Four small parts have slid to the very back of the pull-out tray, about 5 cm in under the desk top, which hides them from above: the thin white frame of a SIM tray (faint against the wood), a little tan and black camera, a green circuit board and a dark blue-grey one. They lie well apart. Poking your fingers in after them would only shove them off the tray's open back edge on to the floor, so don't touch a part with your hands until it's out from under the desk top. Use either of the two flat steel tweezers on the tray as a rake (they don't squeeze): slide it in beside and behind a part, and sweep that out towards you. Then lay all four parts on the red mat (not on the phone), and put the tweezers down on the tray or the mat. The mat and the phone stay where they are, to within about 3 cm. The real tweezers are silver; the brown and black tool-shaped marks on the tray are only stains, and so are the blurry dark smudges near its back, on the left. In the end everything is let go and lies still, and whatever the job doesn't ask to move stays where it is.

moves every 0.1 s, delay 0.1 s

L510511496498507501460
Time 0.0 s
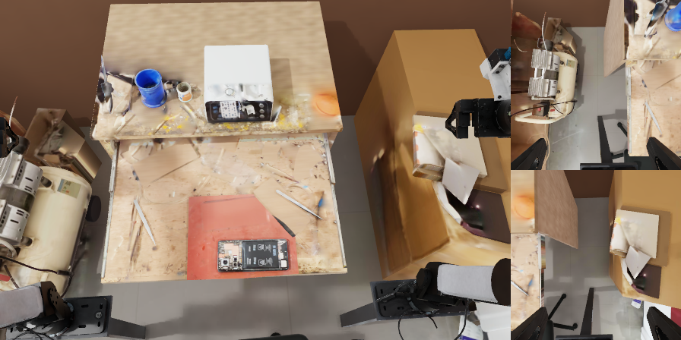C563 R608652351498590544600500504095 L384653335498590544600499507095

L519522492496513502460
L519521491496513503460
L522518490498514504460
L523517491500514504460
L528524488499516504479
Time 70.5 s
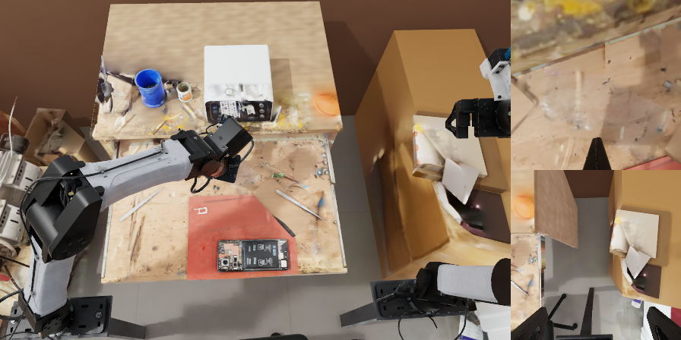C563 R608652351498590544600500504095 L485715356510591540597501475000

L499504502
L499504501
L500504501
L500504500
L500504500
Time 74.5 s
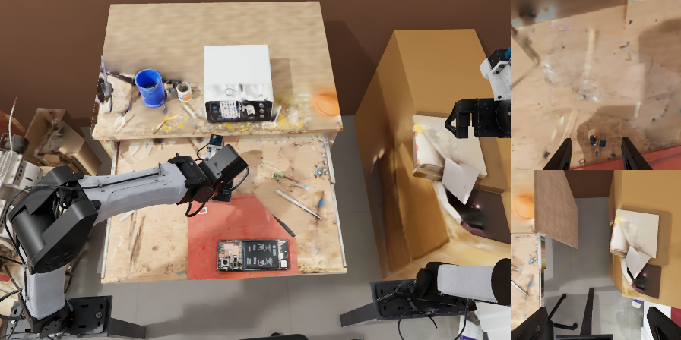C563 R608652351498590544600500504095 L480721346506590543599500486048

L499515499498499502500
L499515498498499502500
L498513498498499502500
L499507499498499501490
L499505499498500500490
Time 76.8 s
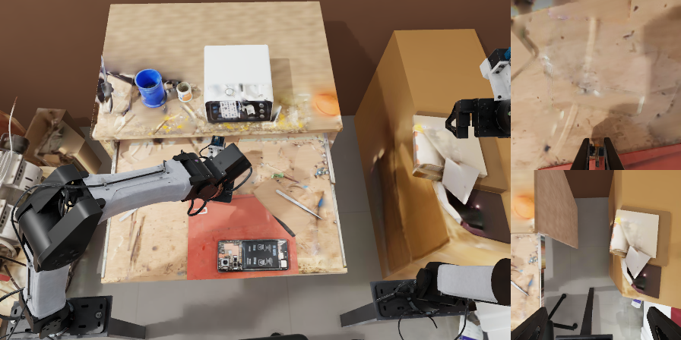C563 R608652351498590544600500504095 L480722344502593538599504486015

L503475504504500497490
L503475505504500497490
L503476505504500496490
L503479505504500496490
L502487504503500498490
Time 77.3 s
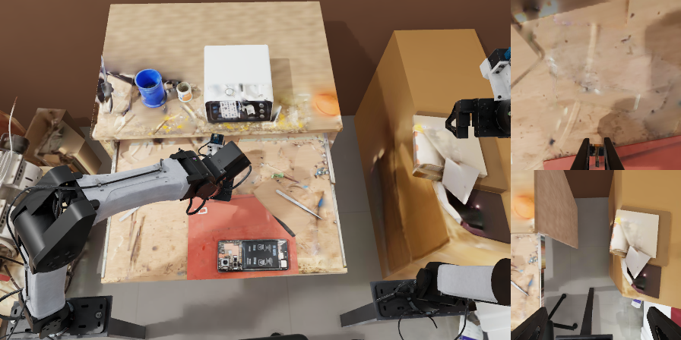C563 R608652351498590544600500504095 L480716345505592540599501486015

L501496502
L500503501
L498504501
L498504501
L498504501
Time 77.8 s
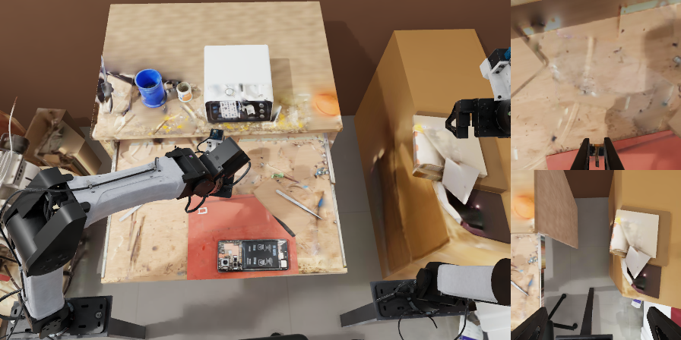C563 R608652351498590544600500504095 L481714346506591541599500486015

L499504500
L499504500
L499504500
L499504500
L500504499
L502501485
L505498470
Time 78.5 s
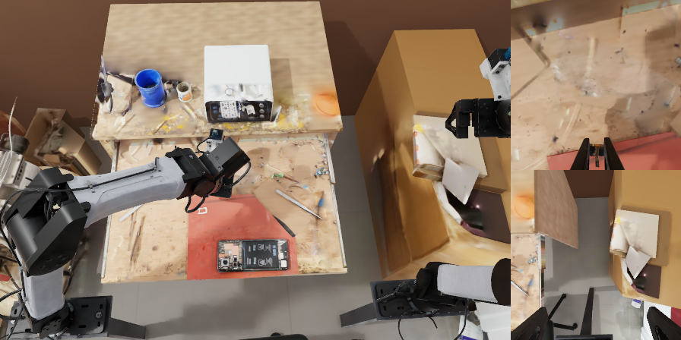C563 R608652351498590544600500504095 L481715346505591541599501486015

L504497471
L503500464
L500499467500497499490
L499498468501496498490
L500496473501497497490
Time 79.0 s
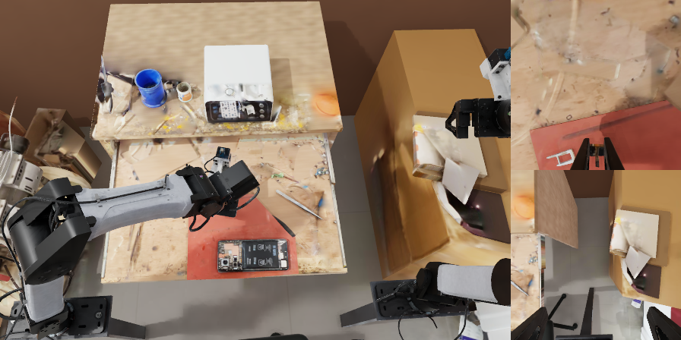C563 R608652351498590544600500504095 L484718333503592540599504484015

L500498479501497497490
L499500486502497497490
L499501490502497497490
L499501491502498497490
L500500493501498496490
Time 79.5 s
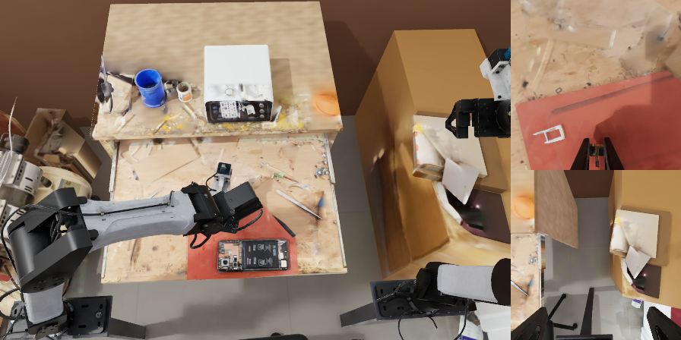C563 R608652351498590544600500504095 L484721327502592540599504485015

L500501496501498497490
L500502497501499497490
L500504498501499497490
L499505497
L498503497501499498526
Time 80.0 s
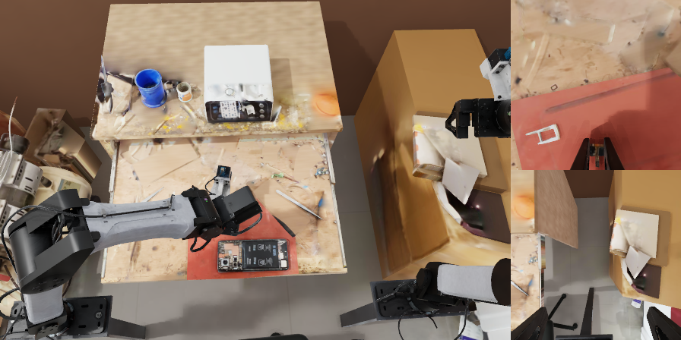C563 R608652351498590544600500504095 L484722326504591541599502486015

L498502497500499499526
L498501497500499499521
L498501497
L498501497
L498500497
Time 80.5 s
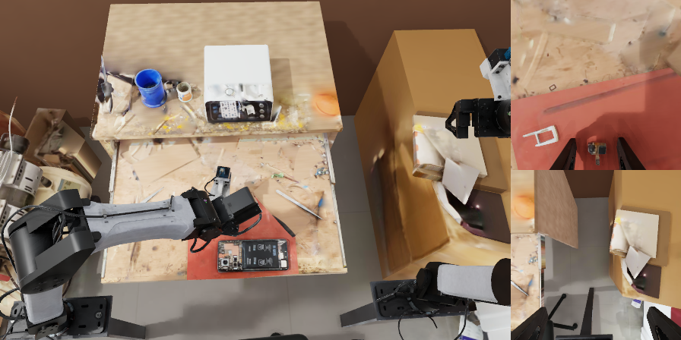C563 R608652351498590544600500504095 L484723326504591541599502487040

L499499498
L499499498
L499499498
L499499498
L499499498
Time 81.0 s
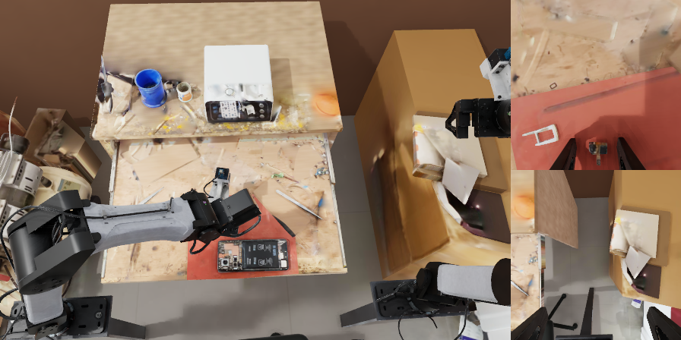C563 R608652351498590544600500504095 L484723326504591542599501487040

L499499498
L499499498
hold
hold
hold
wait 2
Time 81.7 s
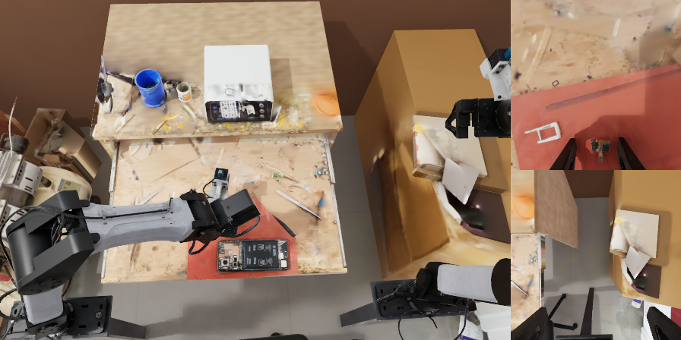C563 R608652351498590544600500504095 L484723325504591541599502487040

L502499501
L502499501
L502492501
L502485501
L506474504
L512465509
L520470515502508499500
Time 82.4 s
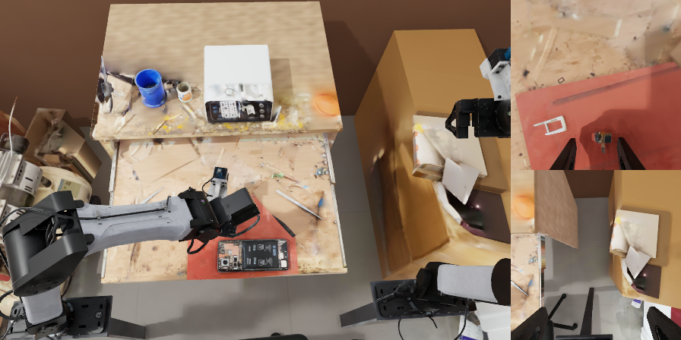C563 R608652351498590544600500504095 L485718326504591540599502487040

L521480517501516500500
L521493519501523502500
L523499523500526503500
L528502527501528502500
L533506528501529502500
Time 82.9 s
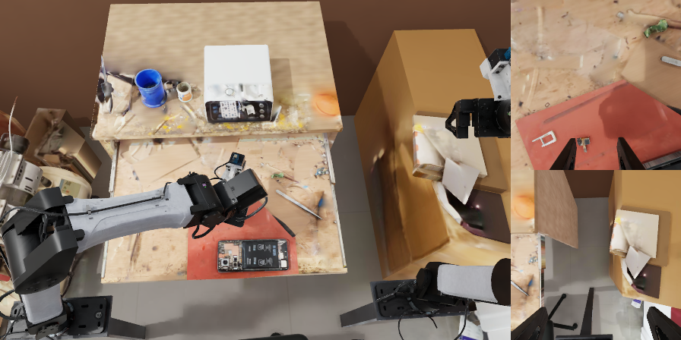C563 R608652351498590544600500504095 L493710331514591539594500465040

L533510526501530502500
L534511526501531501500
L534510526502531501500
L534510527502531500500
L534511526502531500500
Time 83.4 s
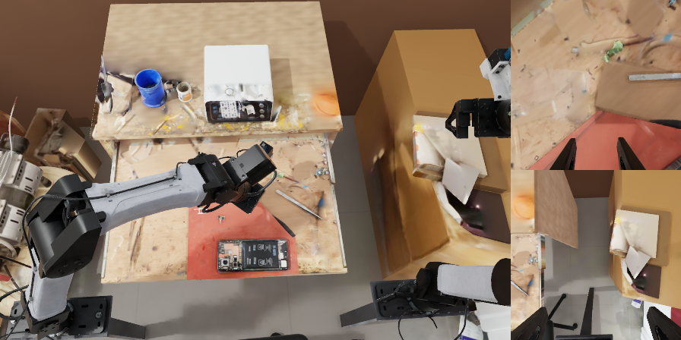C563 R608652351498590544600500504095 L503712340526591532576502435040

L533513526502530500500
L531515525501530501500
L528516522501529502500
L519516516500523502500
L515518512500522502500
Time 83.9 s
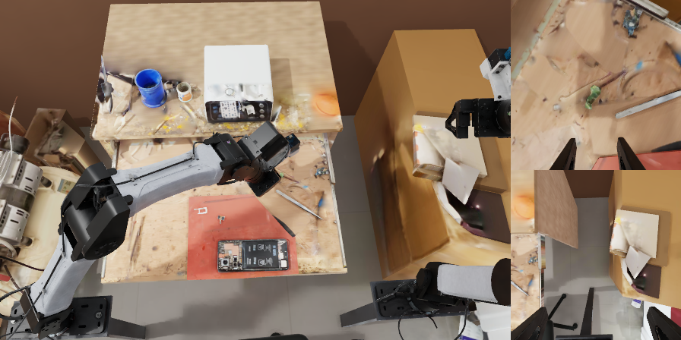C563 R608652351498590544600500504095 L515713349536590525552503415040

L513519510499521502500
L514519512499520502500
L511520511499519502500
L507520509499518502500
L505520507499518501500
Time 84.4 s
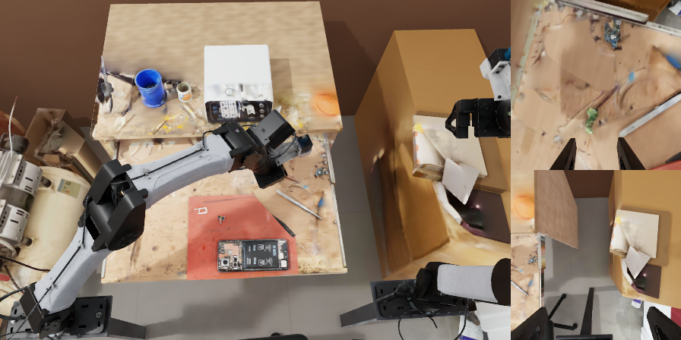C563 R608652351498590544600500504095 L519714352539590517532504405040

L504519506499516501500
L504520506498511501500
L505521506498507500500
L504521506498504500500
L502520505498503500500
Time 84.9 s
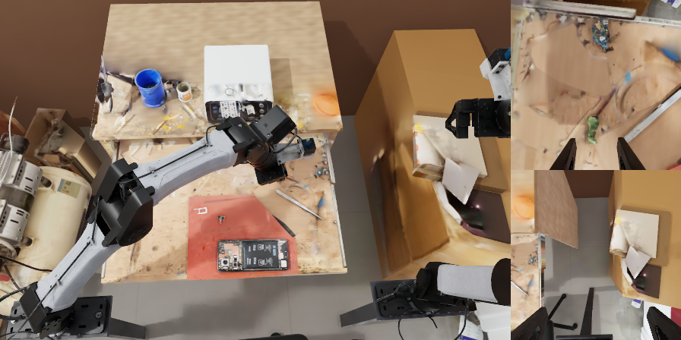C563 R608652351498590544600500504095 L521717353540591512521504402040

L502517506
L502514506
L502514507
L502514507
L502514507
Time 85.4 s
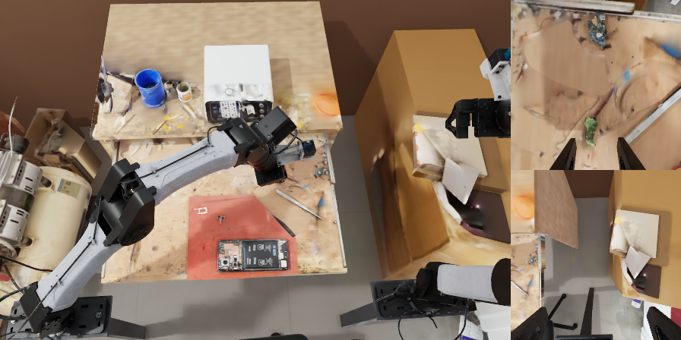C563 R608652351498590544600500504095 L521718353540591511519504402040

L501513506
L501508504
L503501502
L504496501
L504496501
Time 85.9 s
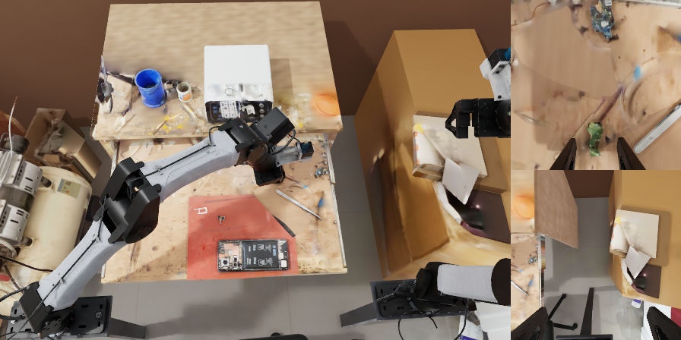C563 R608652351498590544600500504095 L520722354540591510519502402040

L502497500
L501498500
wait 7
L500501499501501500500
L501504499501502501500
L500506499
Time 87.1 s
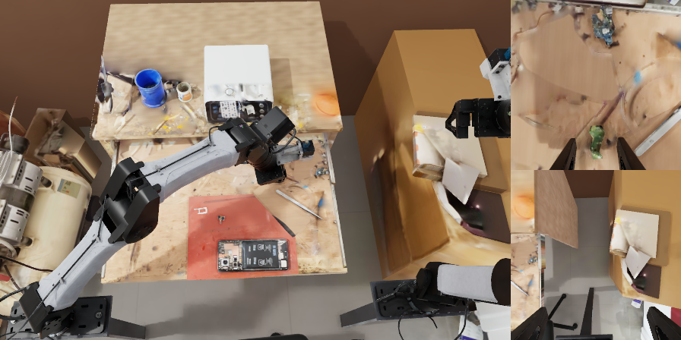C563 R608652351498590544600500504095 L521721355541591511518503402040

L499508499
L498510500
L498512500
L497514499
L497516498
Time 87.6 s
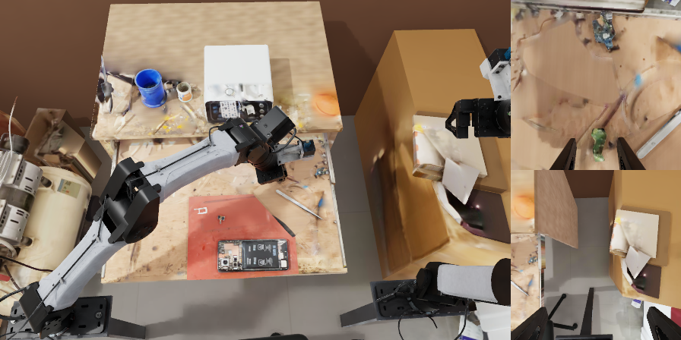C563 R608652351498590544600500504095 L522721355542590511517504402040

L496515497
L496513498
L496513498
L495513498
L496513497
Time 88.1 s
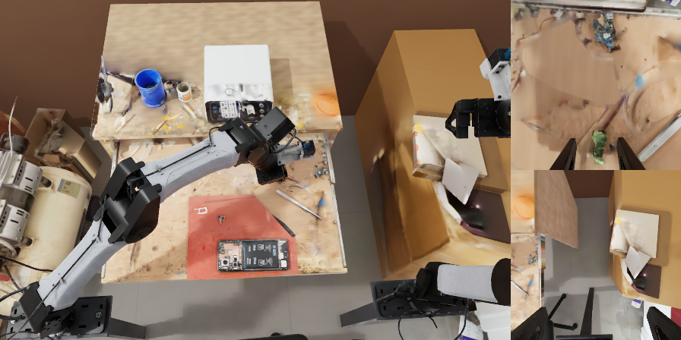C563 R608652351498590544600500504095 L522722355542590511517504402040

L496512498498500502493
L497509499499500502493
L498506500499500501495
L499505499
L499504499
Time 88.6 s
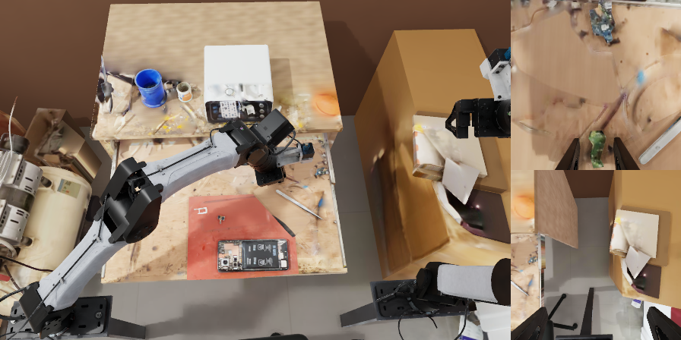C563 R608652351498590544600500504095 L521723355541591510517504402033

L499504499
L499504499500500501467
L498504499500500501467
L498504500500500501486
L497504500500500501486
L497504499500500501486
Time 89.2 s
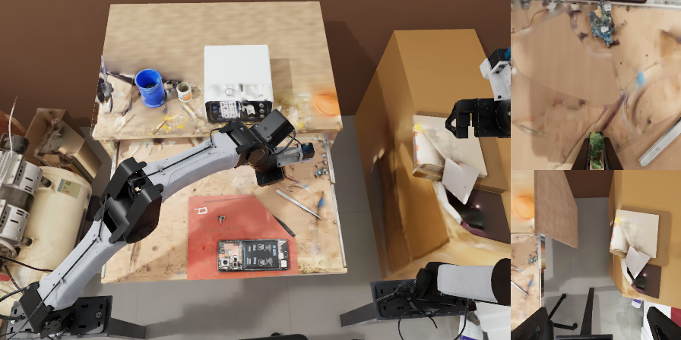C563 R608652351498590544600500504095 L522724355542590511517504401014

L497496499
L497488499
L497478498
L497468498
L499468501
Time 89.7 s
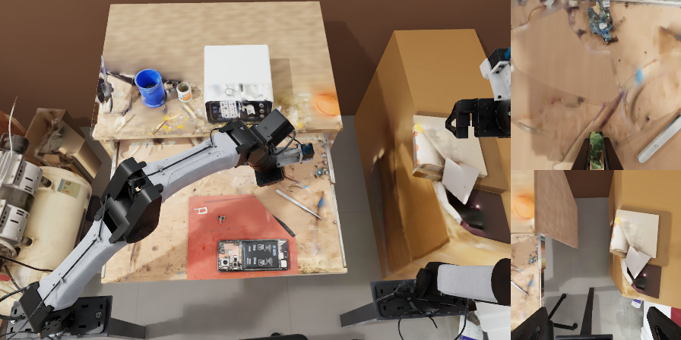C563 R608652351498590544600500504095 L521723354539592509517502401014

L501472502
L501480501
L501483501
L503482503
L503482503502499498490
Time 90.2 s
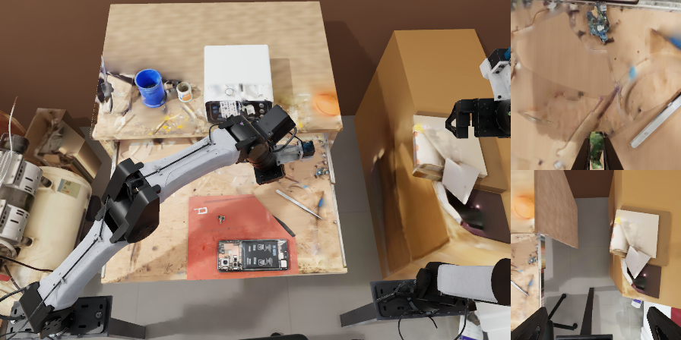C563 R608652351498590544600500504095 L520720354538592508517502401014

L504483503502499497490
L503488503
L501492501
L501492501
L501493501
L501493501
L501493501
L502493500
L502493501
L501493501
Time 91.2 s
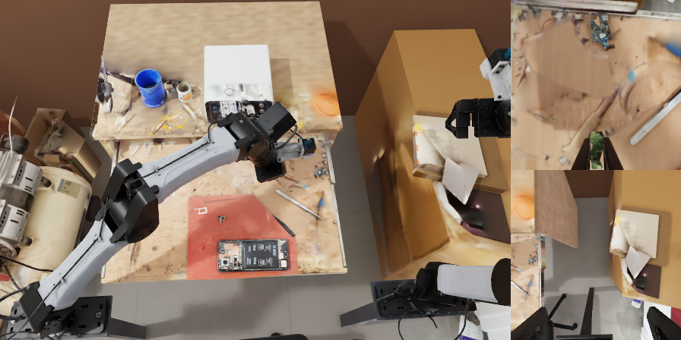C563 R608652351498590544600500504095 L521718354539591509517503402014

L501493501
L501494501
L502494500
L501495500
L501498500
hold
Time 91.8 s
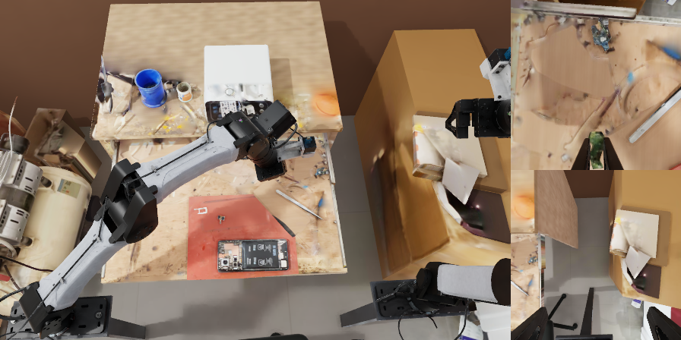C563 R608652351498590544600500504095 L521716354540591510517503402014

hold
L500502500
hold
L500502499
L500502499
L500502499
L499502500
L499502500
L489499489
L479496478
L478493478
L483487481503500497490
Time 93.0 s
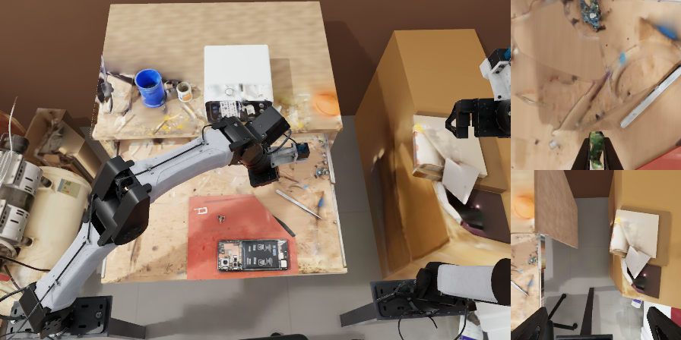C563 R608652351498590544600500504095 L513717348536593507517501402014

L485490481504500496490
L477500473
L484502481
L485503483
L485505484503500498490
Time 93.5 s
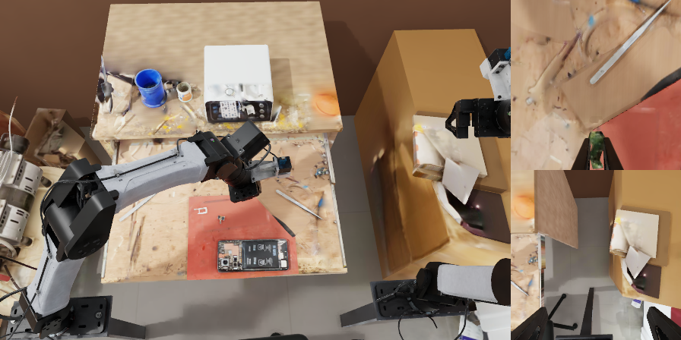C563 R608652351498590544600500504095 L505714340539592509517502402014

L480509479
L485506482
L491506488
L494508492
L494511494
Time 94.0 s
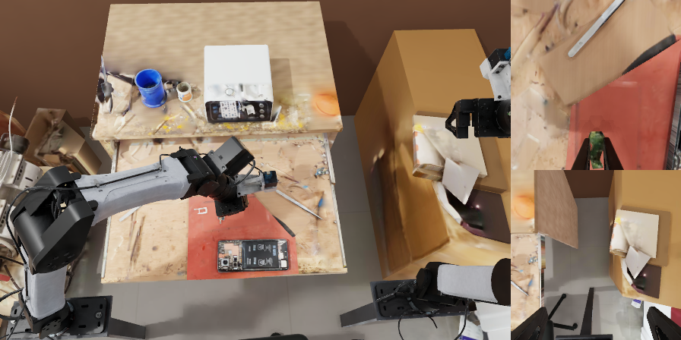C563 R608652351498590544600500504095 L498717332540591509517502401014

L495511495
L496509496
L498508497
L499509499
L500511499
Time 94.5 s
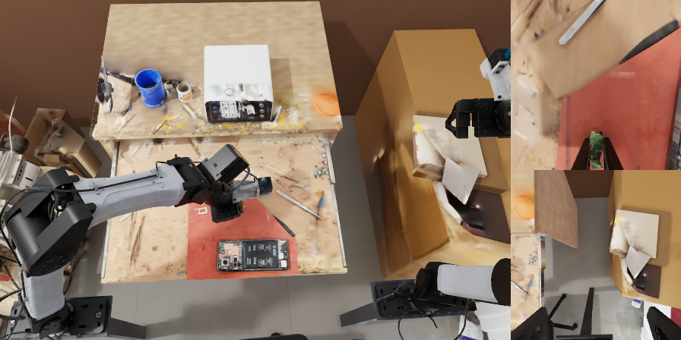C563 R608652351498590544600500504095 L496720330540591510517503402014

L500510499
L499509499500500501526
L499509499500500502526
L498509498499500502521
L498509498
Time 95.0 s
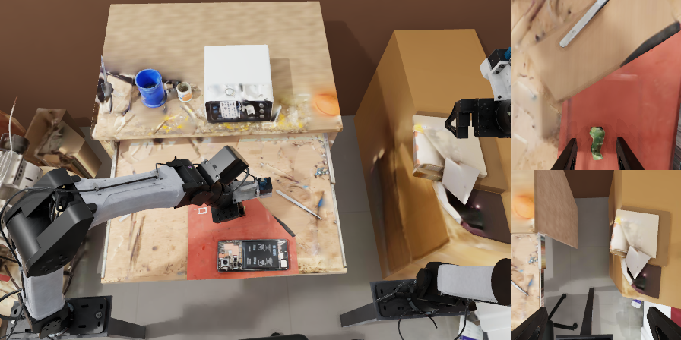C563 R608652351498590544600500504095 L497720331542590511517504402039

L498509498
L498509498
L498509498
L498508498
L498508498
L498507499
L498505499
L499502500
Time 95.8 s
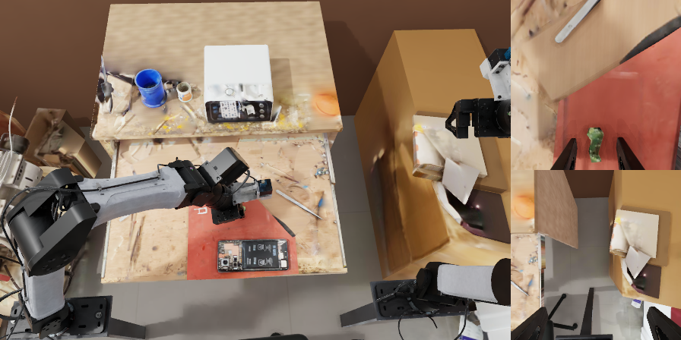C563 R608652351498590544600500504095 L496722330540591510517503402039

hold
hold
hold
R491510501499508501460 L500493500
R482520503498516502460 L500486500
R474530504497521503474 L496478500
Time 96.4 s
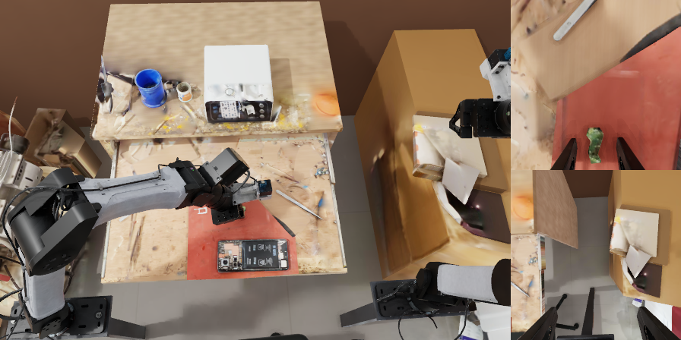C563 R605655351499591542600501501055 L496722330539591509517503401039

R474530506499524503495 L494469501
R481525508501525502500 L495463502
R481523509503526501500 L487456503503500496500
R479523509503526501500 L479453503503500496500
R479523509502524501500 L473457503503500496500
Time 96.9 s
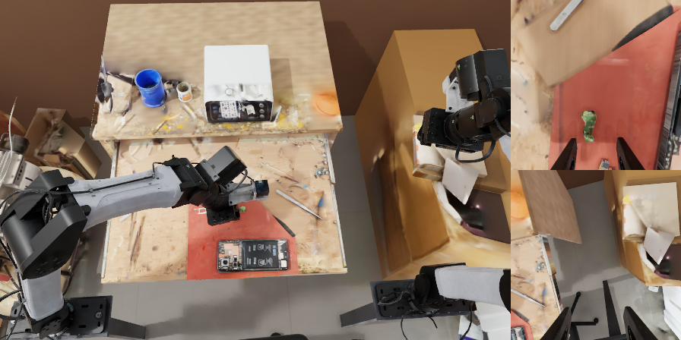C563 R592667351505593536598503480051 L492716329538592509518502402039

R479526510501525501500 L462467500
R479529511501526501500 L457475496
R478530509500525501500 L457479495
R477530508500525501500 L459478495500503499500
R477529509501525501500 L459478494500504498500
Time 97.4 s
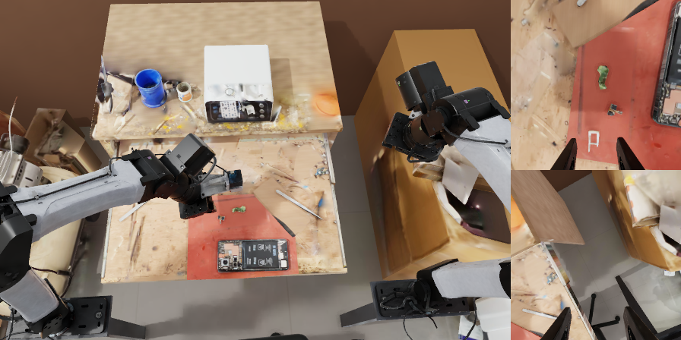C563 R581678353511594532590504457051 L477708329537592511520504402039

R478529508501524500500 L460480493500504498500
R478531507500524500500 L458481492500504498500
R478532507500524500500 L458481492500504497500
R479531506500523500500 L461482491500505497500
R479531506500523500500 L460482491499505497500
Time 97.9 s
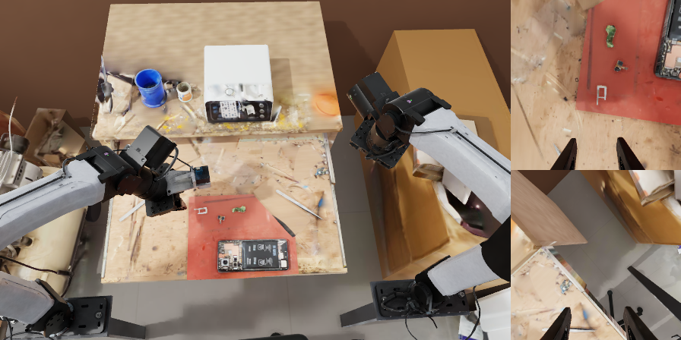C563 R569691355516595526577504437051 L459704329537592512521504402039

R478530506500523500500 L460483490499505498500
R478528506500522500500 L461484489499505498500
R477528508501522500500 L464485488499505498500
R477530507501522500500 L468485487499506497500
R479530506501521500500 L473486488499506497500
